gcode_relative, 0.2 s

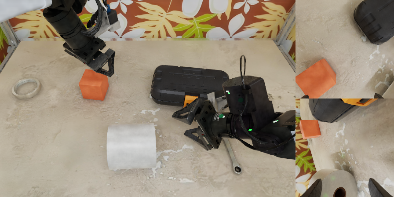R 259 -77 75, 44 66 -61, -29 -54 -79, 67. L 404 147 152, 17 -29 -94, -70 -71 9, 92. Camera -53 28 542, 65 -2 -76, -2 -100 1

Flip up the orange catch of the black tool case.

T1 G91 G1 X7.4 Y-5.9 Z0.6 A-9.2 B-4.7 C-0.7 S67.3
T2 G91 G1 X0.0 Y0.0 Z0.0 A0.0 B0.0 C0.0 S92.8
